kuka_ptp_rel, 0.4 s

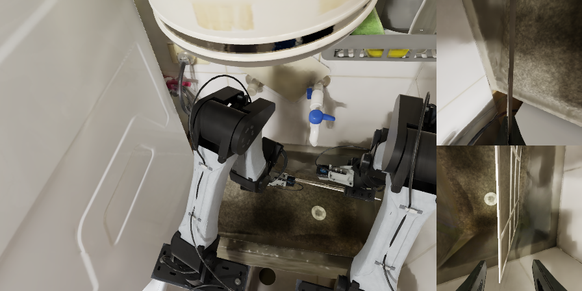R joints -7 121 46 2 -13 -96, 348 -158 155, 30 19 -93, 95 0 31, 51. L joints -17 125 34 30 -22 77, 338 121 143, 53 24 -81, -84 4 -54, 3. Camera -108 -26 969, 51 27 -82, 28 -95 -14

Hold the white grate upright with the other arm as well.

R: PTP_REL {A1 1.30, A2 6.71, A3 -10.37, A4 28.78, A5 -0.84, A6 4.74}
R: GRIP(54.3)
L: GRIP(0.2)
